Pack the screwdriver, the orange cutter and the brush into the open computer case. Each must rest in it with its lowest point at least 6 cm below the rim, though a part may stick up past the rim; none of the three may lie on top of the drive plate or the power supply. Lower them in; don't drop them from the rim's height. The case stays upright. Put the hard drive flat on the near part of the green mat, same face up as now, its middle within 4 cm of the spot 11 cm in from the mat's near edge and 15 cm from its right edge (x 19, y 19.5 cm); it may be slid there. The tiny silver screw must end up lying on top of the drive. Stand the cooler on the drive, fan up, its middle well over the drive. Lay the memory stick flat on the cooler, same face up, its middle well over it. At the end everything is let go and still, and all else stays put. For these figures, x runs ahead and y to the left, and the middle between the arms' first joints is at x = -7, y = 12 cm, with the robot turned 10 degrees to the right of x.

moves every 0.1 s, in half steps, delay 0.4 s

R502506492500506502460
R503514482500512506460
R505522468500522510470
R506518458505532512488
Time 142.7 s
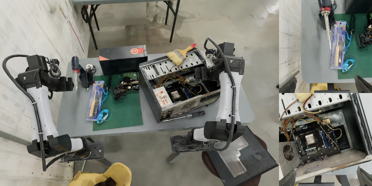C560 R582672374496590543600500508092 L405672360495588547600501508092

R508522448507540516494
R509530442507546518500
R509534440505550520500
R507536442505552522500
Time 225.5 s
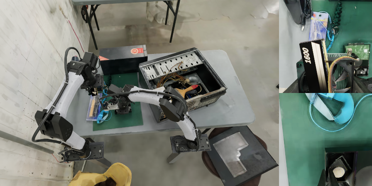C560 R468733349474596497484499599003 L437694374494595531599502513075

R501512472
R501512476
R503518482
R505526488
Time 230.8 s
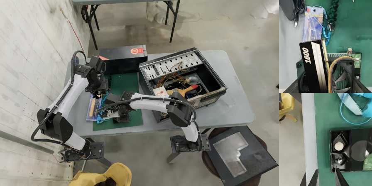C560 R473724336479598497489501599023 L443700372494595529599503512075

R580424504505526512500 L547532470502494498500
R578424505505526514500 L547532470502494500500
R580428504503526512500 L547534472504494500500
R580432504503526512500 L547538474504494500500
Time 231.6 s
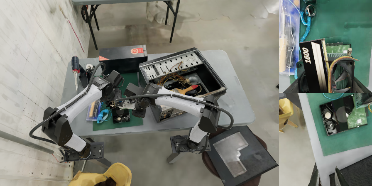C560 R495704337472596503513501599023 L461712363495595531599502510075

R534472501504510508500 L508550490496496506500
R520484499504506506500 L506548494
R518490497 L502548494498498506500
R518490497 L500540492496498506500
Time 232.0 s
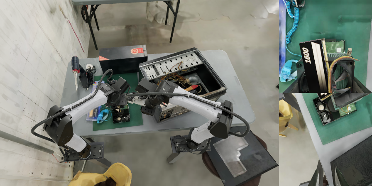C560 R506695337469595506525502597023 L467720360496595532599500512075

R518488497 L498534494498498506500
R516488497 L498530496
R512488499 L498532496
R508494502 L496532496496500506500
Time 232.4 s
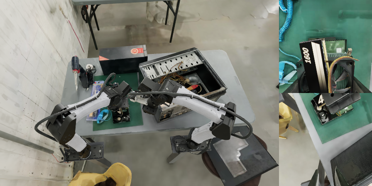C560 R507694338468594507528502596023 L468726359496595532599500513075

R504500502 L496532496496500506500
L496530494
L496528494
L496522494
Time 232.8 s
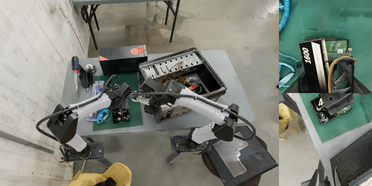C560 R509692337466594509528501596023 L469729359496595532599500513075

L498518496
L498514496
L498514496
L498514496
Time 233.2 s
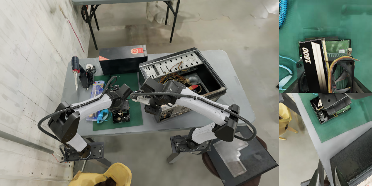C560 R509693338467594509529501596023 L468732359495595532599501513075

L498514496
L498510496
L498506498
L498506498
L498506498
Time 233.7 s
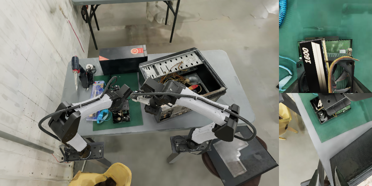C560 R509693338467594509529501596023 L468732359495595531599501513075

L498506498
L498506498
L498506498
L498504498
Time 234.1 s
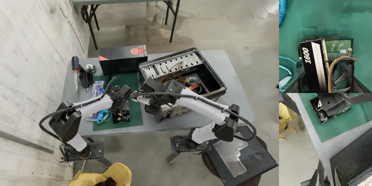C560 R509693338467594509529501596023 L468733359494595531599502513075

L498504498498500500517
L498504498498500500517
L500500500500500500510
L502494502
L502494502
L502494502
L502478502
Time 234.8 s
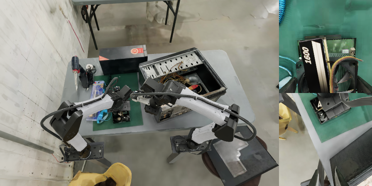C560 R509693338467594509529501596023 L468734358493595530599504513090

L502464502
L502434504
L511402512506500494500
L517368513510500490500
L518350509512500489500
L520348495512500489500
L521352481512500489500
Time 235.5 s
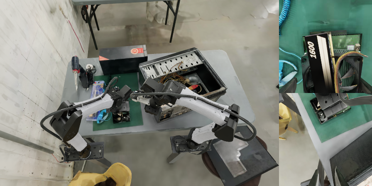C560 R509693338467594509529501596023 L466732356489596527599508513091

L519396485510500490500
L514436497510500490500
L506468502508500494500
L504476500504500496500
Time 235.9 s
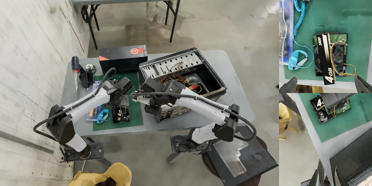C560 R509693338467594509529501596023 L467709354489596527599507513091

L504476500504500496500
L504476500504500496500
L504480500506500496500
L502486500
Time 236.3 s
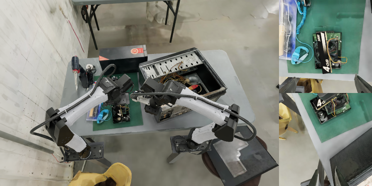C560 R509693338467594509529501596023 L468704354492595529599505513091

L500490500
L500494500
hold
hold
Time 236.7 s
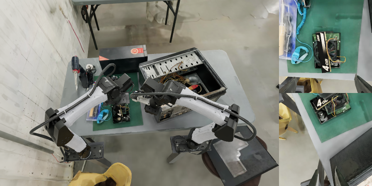C560 R509693338467594509529501596023 L469702354493595530599503513091

hold
hold
hold
hold
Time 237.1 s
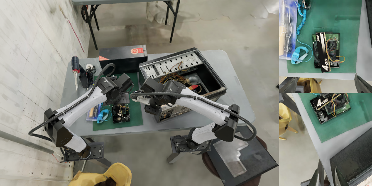C560 R509693338467594509529501596023 L469701354493595531599503513091

hold
hold
hold
hold
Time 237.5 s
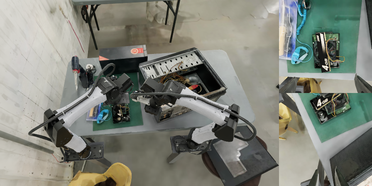C560 R509693338467594509529501596023 L469701354493595531599503513091

hold
hold
hold
hold
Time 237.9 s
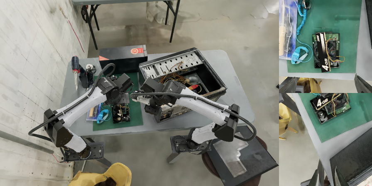C560 R509693338467594509529501596023 L469701354493595531599503513091

done
